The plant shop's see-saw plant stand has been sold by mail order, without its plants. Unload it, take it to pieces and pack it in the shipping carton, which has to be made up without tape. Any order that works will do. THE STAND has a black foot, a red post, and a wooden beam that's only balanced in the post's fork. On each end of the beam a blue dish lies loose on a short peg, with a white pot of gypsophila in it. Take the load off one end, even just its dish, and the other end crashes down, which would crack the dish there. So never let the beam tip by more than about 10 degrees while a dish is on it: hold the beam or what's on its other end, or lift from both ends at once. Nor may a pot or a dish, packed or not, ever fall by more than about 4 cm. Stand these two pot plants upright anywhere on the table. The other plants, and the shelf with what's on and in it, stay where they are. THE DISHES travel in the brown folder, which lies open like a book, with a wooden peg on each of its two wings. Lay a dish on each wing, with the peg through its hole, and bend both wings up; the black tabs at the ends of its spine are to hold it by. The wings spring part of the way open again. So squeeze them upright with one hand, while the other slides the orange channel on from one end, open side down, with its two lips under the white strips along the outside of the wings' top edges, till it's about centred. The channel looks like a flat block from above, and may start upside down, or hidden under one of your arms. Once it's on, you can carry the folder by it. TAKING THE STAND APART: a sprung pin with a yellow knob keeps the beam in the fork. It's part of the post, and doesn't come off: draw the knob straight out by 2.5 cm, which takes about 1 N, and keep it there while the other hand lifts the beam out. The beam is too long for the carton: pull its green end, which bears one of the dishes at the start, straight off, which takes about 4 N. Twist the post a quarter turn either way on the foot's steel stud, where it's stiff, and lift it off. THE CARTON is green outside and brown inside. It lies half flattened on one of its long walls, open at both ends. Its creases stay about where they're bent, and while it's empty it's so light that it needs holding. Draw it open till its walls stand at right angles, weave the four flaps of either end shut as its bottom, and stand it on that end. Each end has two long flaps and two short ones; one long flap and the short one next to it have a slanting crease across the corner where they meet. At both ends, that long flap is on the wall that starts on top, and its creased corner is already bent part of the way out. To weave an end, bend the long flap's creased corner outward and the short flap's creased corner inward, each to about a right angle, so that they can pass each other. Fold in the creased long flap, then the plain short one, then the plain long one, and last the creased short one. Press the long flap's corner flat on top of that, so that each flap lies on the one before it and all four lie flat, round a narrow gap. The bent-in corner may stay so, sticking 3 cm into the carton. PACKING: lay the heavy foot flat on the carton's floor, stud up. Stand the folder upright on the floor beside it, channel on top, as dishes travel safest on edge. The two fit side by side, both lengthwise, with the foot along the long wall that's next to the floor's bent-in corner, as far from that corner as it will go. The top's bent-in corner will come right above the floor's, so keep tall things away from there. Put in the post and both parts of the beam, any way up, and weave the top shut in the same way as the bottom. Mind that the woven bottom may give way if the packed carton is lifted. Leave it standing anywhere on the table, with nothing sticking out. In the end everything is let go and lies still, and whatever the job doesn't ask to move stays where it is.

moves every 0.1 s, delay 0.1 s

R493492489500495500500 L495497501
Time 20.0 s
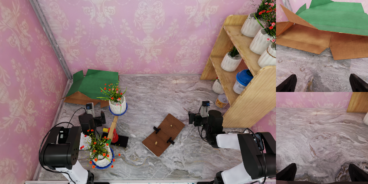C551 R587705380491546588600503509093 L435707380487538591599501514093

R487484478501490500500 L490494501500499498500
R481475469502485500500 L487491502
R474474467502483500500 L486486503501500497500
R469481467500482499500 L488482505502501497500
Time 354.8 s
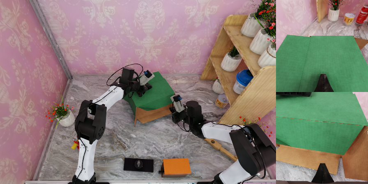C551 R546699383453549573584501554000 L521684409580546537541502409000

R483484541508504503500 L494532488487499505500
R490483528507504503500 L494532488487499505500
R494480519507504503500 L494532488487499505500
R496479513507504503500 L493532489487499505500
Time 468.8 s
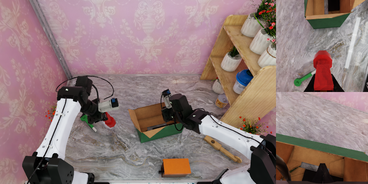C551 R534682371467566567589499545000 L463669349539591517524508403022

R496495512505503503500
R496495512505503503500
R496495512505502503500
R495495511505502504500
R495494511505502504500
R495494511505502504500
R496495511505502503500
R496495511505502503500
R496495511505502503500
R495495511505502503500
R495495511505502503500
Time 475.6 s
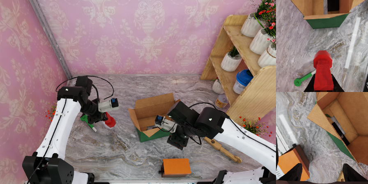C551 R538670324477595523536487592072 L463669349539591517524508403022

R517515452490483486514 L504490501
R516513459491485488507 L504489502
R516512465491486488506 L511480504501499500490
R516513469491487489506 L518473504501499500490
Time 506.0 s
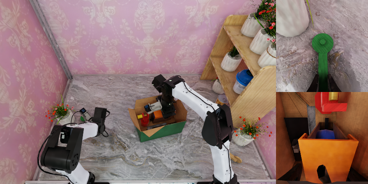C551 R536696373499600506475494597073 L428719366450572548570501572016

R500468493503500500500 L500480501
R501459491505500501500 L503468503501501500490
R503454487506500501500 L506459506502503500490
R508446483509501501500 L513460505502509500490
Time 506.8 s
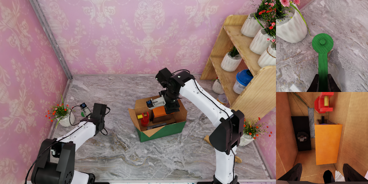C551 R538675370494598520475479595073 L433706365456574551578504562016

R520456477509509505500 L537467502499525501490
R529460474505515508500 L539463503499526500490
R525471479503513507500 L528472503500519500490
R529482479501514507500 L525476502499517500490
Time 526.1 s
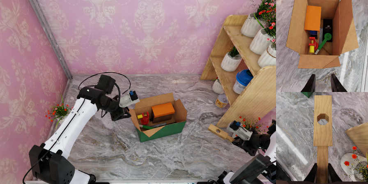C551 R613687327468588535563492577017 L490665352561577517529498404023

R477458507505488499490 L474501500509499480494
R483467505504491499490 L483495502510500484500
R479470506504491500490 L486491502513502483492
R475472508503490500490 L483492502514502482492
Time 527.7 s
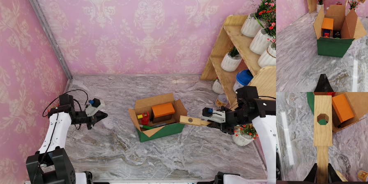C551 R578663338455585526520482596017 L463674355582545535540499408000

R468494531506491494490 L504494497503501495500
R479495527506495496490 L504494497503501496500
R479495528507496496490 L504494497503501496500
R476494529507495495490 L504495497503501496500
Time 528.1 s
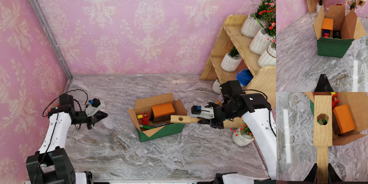C551 R568663342455587521509481598017 L463674355582545535540499408000

R466492532508491495490 L504495497503501496500
R475493529507494496490 L504495497503501496500
R476493529508495496490 L504494497503501496500
R473491529508493496490 L504494496503501496500
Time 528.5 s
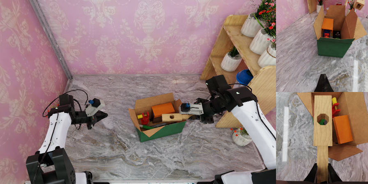C551 R558663347455588518498479598017 L463674355583544535539499408000

R466489531508491496490 L504494497502501496500
R473491527507493497490 L503494497502501497500
R479491524507494497490 L503494497502501497500
R483490521507495497490 L503494497502501497500
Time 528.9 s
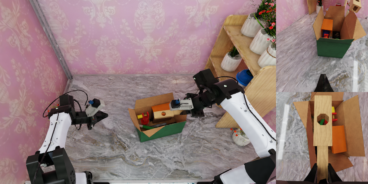C551 R549661352455588516488476596017 L464674355583544535539499408000

R482488520507494497490 L503494498503501497500
R484492517505495497490 L503494498503501497500
R488494515505495496490 L503494498503501497500
R491496514504496496490 L503494497502501497500
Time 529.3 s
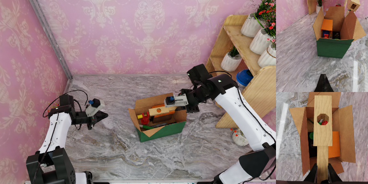C551 R543658355455588516483474595017 L464674355583544535539499408000

R492496513504496497490 L503495497502501497500
R492496513504496497490 L503495497502501498500
R492497512505496497490 L503495498502501498500
R491496512505496497490 L503495498502501498500
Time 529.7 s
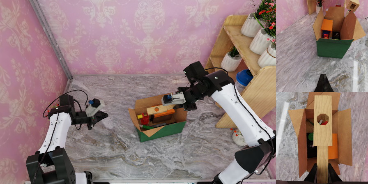C551 R541656357456588515480474594017 L464673354583543535539498408000

R494498511504497497490 L502495498503501498500
R496498511504498498490 L502495498502501498500
R498500510504499498490 L503495498502501498500
R498500510504499498490 L503495498502501498500
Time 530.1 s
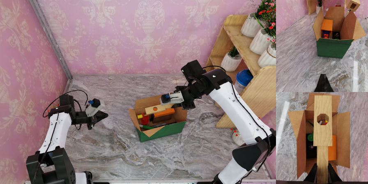C551 R539656357456589515478473594017 L464673354583543535539499408000

R498500510504499498490 L502494498503501498500
R498500510504499498490 L502495498502501498500
R498500510504499498490 L502495498502501498500
R498500510504499498490 L502494498503501498500
R498500510504499498490 L502494498503501498500
R498500509504499499490 L502494498502501498500
R499499507503499500490 L503494498502501497500
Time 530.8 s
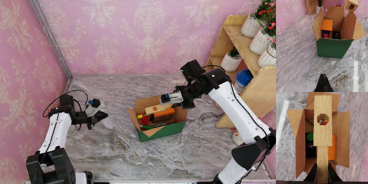C551 R539656358457589515477473593017 L464673354583543535539499408000

R499498505 L503494498502501497500
R499498505 L502494498502500497500
R499498505 L502494498502500498500
R499498504 L502495498502501498500
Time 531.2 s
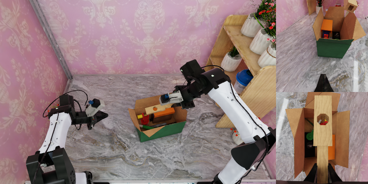C551 R539656358457589516476472593017 L464673354583543535539499408000

R499498504 L503495498502501498500
R499498504 L502495498502500497500
R499498504 L502495498502500497500
R499498504 L502495498502500497500
R499498504 L503495497502501497500
R499498504 L503494497502501497500
R499499503 L503494497502501497500
R499500502 L503494498502501498500
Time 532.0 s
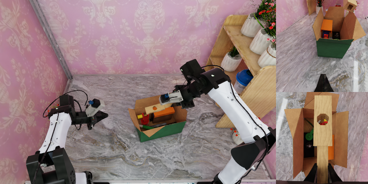C551 R539656359457589516476471593017 L464674354583543535539499408000

L503494498502501498500
L502494498502500498500
L502494498502500498500
L502494498502500498500
L502495498502501498500
L502495498502500498500
L502495498
L502495498
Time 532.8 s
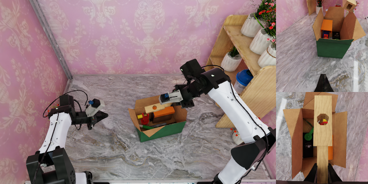C551 R539656359457588517476470592017 L464673354583543535539499408000

L502495498
L502495497
L502495498
L502496498
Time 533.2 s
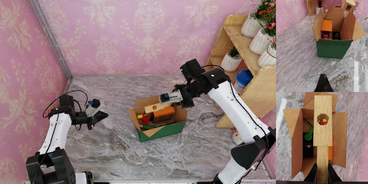C551 R539656359457588517476470592017 L464673354583542535539500408000

L502497499
L501497499
L501497499
L502497498
L502497498
L501497498
L501497499
L501497499
L502497498
L502497498
L501497499
L501498499
L502497498
L503497498
L502497498
L501498499
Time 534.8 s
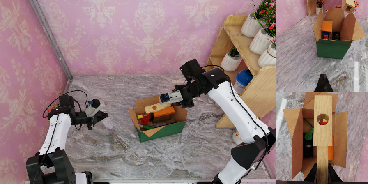C551 R539656359457589517476470592017 L464673354583542535539500408000

L501498499
L501498499
L501498499
L501498499
L501498499
L501498499
hold
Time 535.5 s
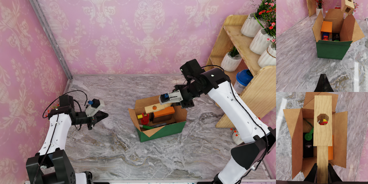C551 R539656359457589517476470592017 L464672354584541535539500408000

hold
hold
R501509500499501497490
R501519500498502494490
R501526501497503492490
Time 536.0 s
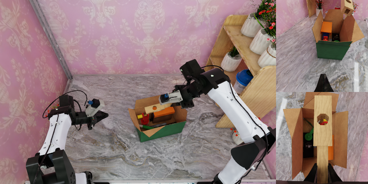C551 R539657359458589516476472593017 L464672354584541535539500408000

R500528502497503491490
R501528504498504491490
R502527504498504491490
R502527504498504491490
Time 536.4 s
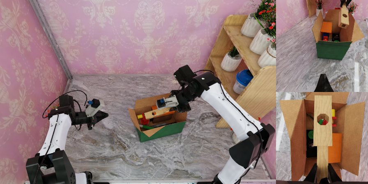C551 R539667359465593512474478594017 L464672354584541535539500408000

R502527504498504491490
R502528504497504490490
R503528504496503490490
R503528504495503490490
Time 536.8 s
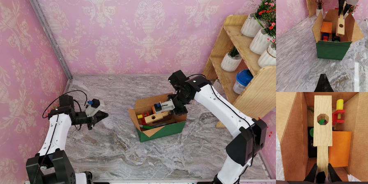C551 R539676359474596508474485595017 L464672354584541535539500408000

R504529503494503490490
R504528501494502491490
R503528500493502492490
R503528499493502493490
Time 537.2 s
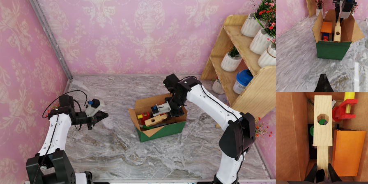C551 R539687361482598501474494596017 L464672354584541535539500408000

R503528499493501494490
R504527498493501495490
R504523498494501497490
R504516499496501498490
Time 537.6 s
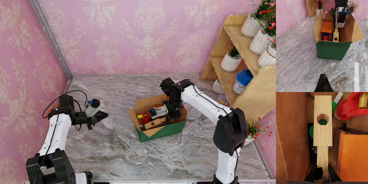C551 R539695361486599495475501597017 L464672354584541535539500408000

R502512498497501499490
R502511498497501500490
R502511498496501500490
R502509498496501500490
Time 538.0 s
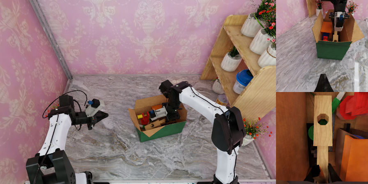C551 R539699361487599493475503597017 L464672354584541535539500408000

R502508498497500501490
R502508497497500501490
R502509497497500501490
R503508497497500501490
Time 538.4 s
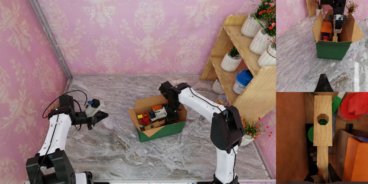C551 R539702361486599492475504597017 L464672354584541535539500408000

R503506497
R503504498
R503503498
R503504498
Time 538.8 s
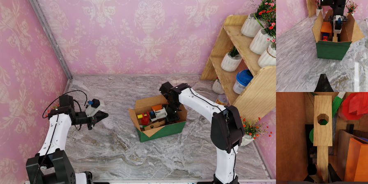C551 R539703361484598491475504597017 L464672354584541535539500408000

R503503498
R503503498
R503503498
R503503498
R503503498
R503503498
R502503498
R502502498
R502502499
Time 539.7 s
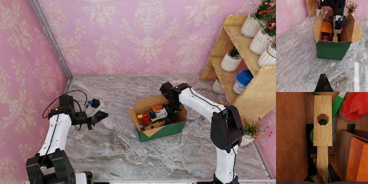C551 R539703361484598490475506597017 L464672354584541535539500408000

R502502499
R502502499
R502502499
R502502499
R502502499
R502502499
R501502499
R501502499
R501502499
R501501499
R501501499
R501501499
R501501499500500499509
R501502499
R501501499
R501501499
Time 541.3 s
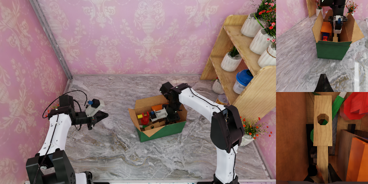C551 R539703361484598490475506597018 L464672354584541535539500408000

R501501499
R501501499500500499514
R501502499500500499510
R500501501501500499505
R498499505
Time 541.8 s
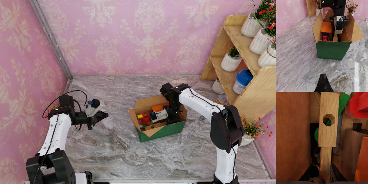C551 R540704359486598487475509596028 L464672354584541535539500408000

R498499506
R497499506
R497499506
R497489506504500500500
R497479507504500500500
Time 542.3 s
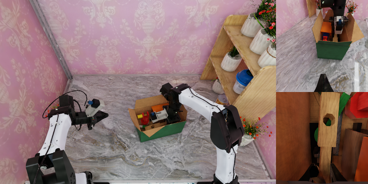C551 R540704359486598487475509596028 L464672354584541535539500408000

R497469507506500499500
R497460506507500500500
R498454503508501501500
R498449499508501502500
